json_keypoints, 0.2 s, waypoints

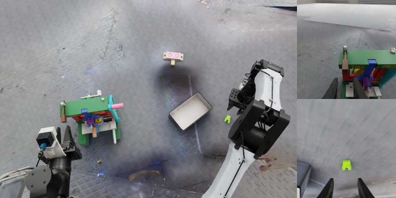R 315 -485 58, -19 17 -97, -68 -73 0, 40. L 369 149 255, 96 -12 -26, -12 -99 -1, 27. Camera 165 -64 875, 34 -10 -93, -29 -96 0
{"right": {"points": [337.3, -505.4, 174.0, 335.0, -462.8, 57.9, 294.0, -506.7, 58.1]}, "left": {"points": [254.3, 163.0, 286.6, 366.4, 125.9, 255.2, 372.1, 172.2, 255.5]}}

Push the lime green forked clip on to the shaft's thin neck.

{"right": {"points": [337.6, -504.8, 171.8, 335.1, -461.9, 55.8, 294.1, -505.8, 56.0]}, "left": {"points": [254.3, 163.0, 286.6, 366.6, 127.2, 255.2, 371.9, 170.6, 255.5]}}
